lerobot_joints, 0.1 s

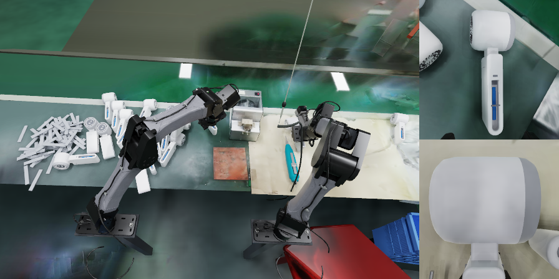R joints -22 107 65 -21 -14 -28, 408 -426 29, 48 8 -87, 15 -99 -1, 22. L joints -48 136 132 -67 -26 -80, 411 -35 120, 52 9 -85, 51 -83 22, 54. Camera -173 -40 851, 55 0 -84, 4 -100 2
{"right_j1.pos": -22.1, "right_j2.pos": 107.3, "right_j3.pos": 64.8, "right_j4.pos": -21.4, "right_j5.pos": -14.0, "right_j6.pos": -28.0, "right_grip.pos": 24, "left_j1.pos": -48.3, "left_j2.pos": 136.1, "left_j3.pos": 131.6, "left_j4.pos": -66.9, "left_j5.pos": -26.1, "left_j6.pos": -79.6, "left_grip.pos": 58}

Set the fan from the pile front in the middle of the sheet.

{"right_j1.pos": -22.1, "right_j2.pos": 107.3, "right_j3.pos": 64.8, "right_j4.pos": -21.4, "right_j5.pos": -14.1, "right_j6.pos": -28.0, "right_grip.pos": 0, "left_j1.pos": -48.1, "left_j2.pos": 136.7, "left_j3.pos": 129.6, "left_j4.pos": -64.1, "left_j5.pos": -25.9, "left_j6.pos": -79.7, "left_grip.pos": 58}
